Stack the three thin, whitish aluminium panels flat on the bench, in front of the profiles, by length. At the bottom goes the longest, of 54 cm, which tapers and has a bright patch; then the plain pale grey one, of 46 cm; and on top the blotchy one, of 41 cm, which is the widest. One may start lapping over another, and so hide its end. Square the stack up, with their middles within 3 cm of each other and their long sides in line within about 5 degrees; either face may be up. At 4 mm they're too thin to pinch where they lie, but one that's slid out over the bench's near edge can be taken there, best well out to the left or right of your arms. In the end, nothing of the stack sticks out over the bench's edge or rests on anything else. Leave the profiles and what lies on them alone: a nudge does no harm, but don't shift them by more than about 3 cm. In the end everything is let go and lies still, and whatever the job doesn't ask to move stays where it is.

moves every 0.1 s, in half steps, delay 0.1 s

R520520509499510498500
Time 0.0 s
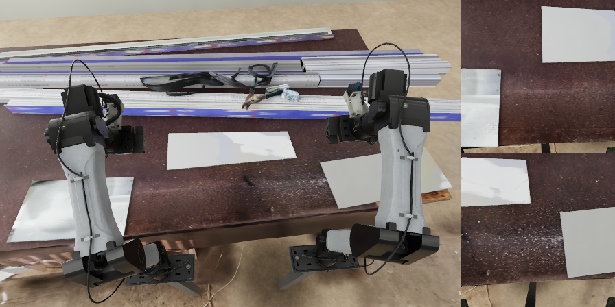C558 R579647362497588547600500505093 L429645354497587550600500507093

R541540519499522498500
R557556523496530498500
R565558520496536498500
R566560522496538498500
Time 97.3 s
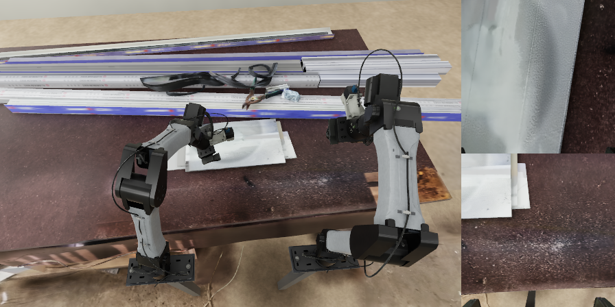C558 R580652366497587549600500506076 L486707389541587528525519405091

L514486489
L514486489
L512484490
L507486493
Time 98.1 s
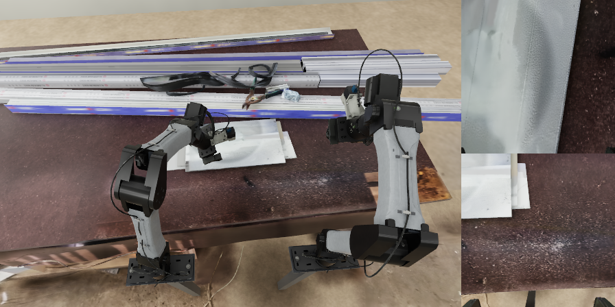C558 R580652366497587549600500506076 L487705388542586528524519405091

L501502497
L501502497
hold
hold
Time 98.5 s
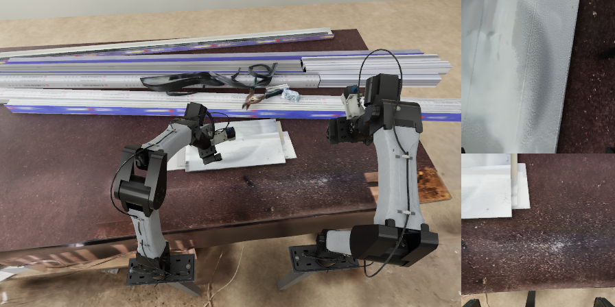C558 R580652366497587549600500506076 L487705388543586528524519405091

hold
hold
hold
hold
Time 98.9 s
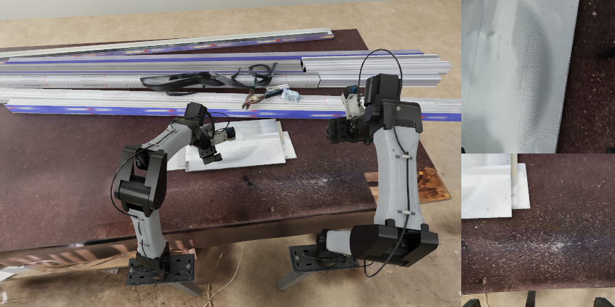C558 R580652366497587549600500506076 L487705388543586528524519405091

hold
hold
hold
hold
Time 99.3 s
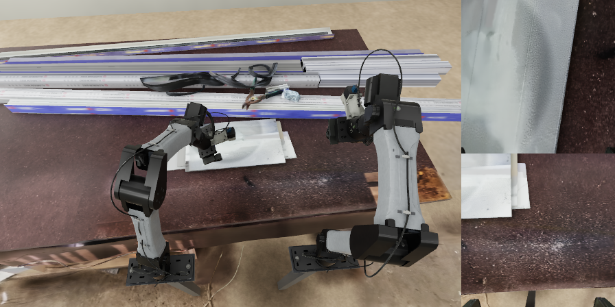C558 R580652366497587549600500506076 L487705388543586528524519405091

hold
hold
hold
hold
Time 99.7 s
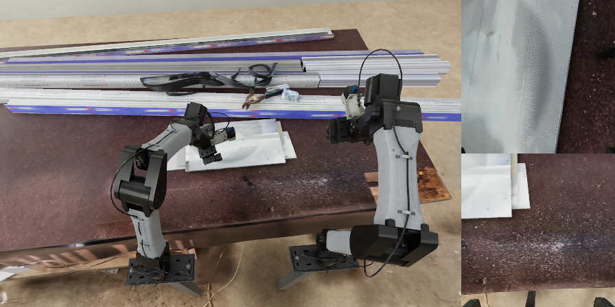C558 R580652366497587549600500506076 L487705388543586528524519405091

done
